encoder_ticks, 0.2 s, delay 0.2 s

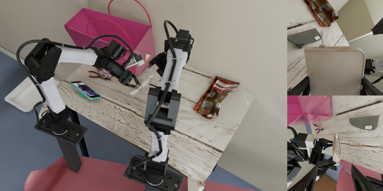R joints 9 90 93 -75 -30 29, 300 -76 264, 15 56 -82, -12 -81 -57, 64. L joints -24 87 52 -19 54 -4, 280 -5 163, 7 -88 -48, -59 -42 69, 80. Camera -449 -423 1064, 58 31 -75, 48 -88 1
2148,3068,3110,1192,1710,2375,64,1773,3037,2637,1833,2663,2001,80

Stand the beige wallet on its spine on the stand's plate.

2148,3068,3109,1192,1709,2376,64,1778,3035,2657,1841,2672,1998,70
